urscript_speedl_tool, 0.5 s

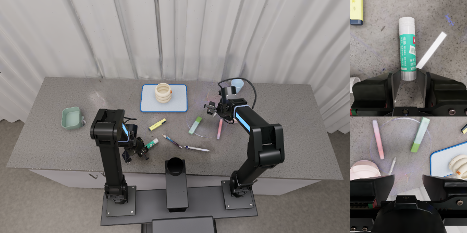R 206 906 525, -14 90 41, -95 -24 20, 53. L -167 1094 408, 28 94 20, 57 0 -82, 24. Camera 1116, 0 87 49, 100 0 0

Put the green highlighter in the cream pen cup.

speedl(in_tool([-0.021, 0.021, 0.163, 0.30, 0.86, 0.40]), a=5) # right
rq_move(99) # right
speedl(in_tool([0.155, -0.090, -0.127, 0.22, -0.03, 0.52]), a=5) # left
rq_move(255) # left
